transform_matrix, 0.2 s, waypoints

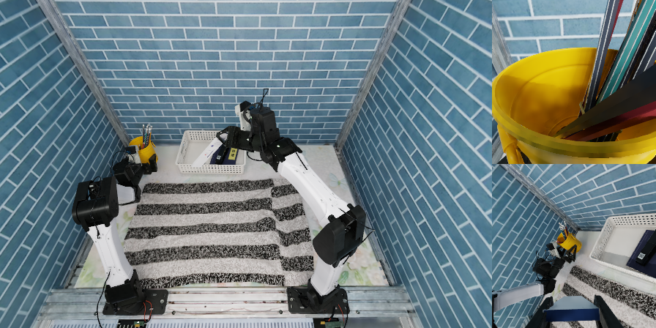R 426 11 368, 56 76 -34, 45 -62 -64, 41. L 570 413 108, 99 0 -11, 0 -100 1, 91. Camera -125 -60 871, 65 0 -76, 0 -100 0
right matrix: 0.694 0.454 0.559 0.426 -0.202 -0.622 0.756 0.011 0.691 -0.638 -0.341 0.368; gripper: 0.041
left matrix: 0.112 -0.002 0.994 0.570 0.006 -1.000 -0.003 0.413 0.994 0.006 -0.112 0.108; gripper: 0.091

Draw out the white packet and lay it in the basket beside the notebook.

right matrix: 0.776 0.395 0.492 0.427 -0.311 -0.439 0.843 0.015 0.549 -0.807 -0.218 0.374; gripper: 0.031
left matrix: 0.113 -0.029 0.993 0.572 0.004 -1.000 -0.030 0.411 0.994 0.007 -0.113 0.066; gripper: 0.070
